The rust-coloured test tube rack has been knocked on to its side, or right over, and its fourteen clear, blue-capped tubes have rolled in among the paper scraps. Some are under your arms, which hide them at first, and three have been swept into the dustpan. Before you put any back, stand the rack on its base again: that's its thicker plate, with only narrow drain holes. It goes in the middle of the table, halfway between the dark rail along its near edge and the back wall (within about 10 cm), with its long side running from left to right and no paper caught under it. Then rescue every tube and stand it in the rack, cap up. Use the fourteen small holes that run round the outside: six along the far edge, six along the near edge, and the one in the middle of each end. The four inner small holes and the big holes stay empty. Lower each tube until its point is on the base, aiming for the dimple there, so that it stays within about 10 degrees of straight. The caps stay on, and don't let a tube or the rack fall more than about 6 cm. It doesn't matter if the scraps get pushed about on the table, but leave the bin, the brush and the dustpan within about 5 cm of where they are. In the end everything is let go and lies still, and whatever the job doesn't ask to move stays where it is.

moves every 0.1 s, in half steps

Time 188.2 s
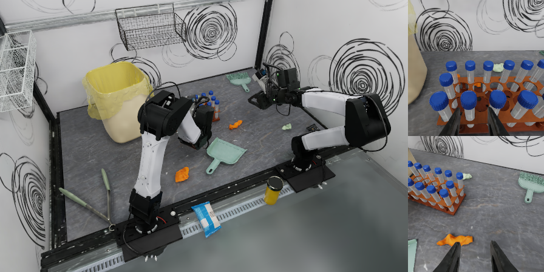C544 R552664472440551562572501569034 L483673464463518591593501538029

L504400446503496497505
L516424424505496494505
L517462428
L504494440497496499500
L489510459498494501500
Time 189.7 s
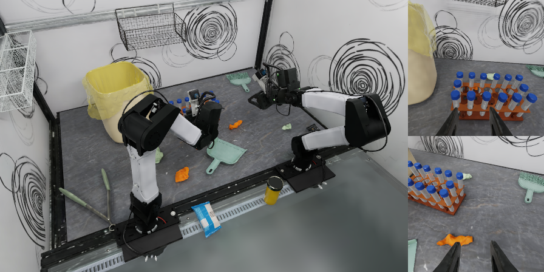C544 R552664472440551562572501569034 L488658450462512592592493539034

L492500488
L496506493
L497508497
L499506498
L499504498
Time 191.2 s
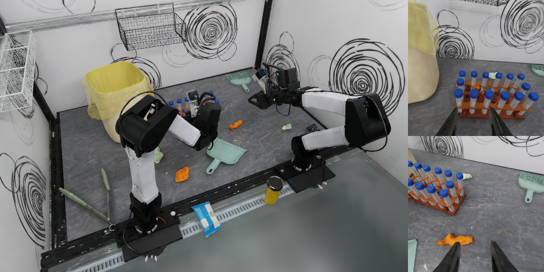C544 R552664472440551562572501569034 L487658449461513591592493540034

hold
hold
hold
hold
hold
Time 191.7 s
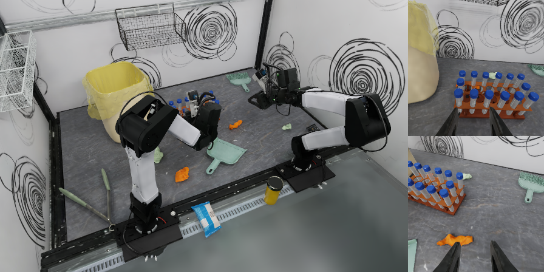C544 R552664472440551562572501569034 L487658449461513591592493540034

done
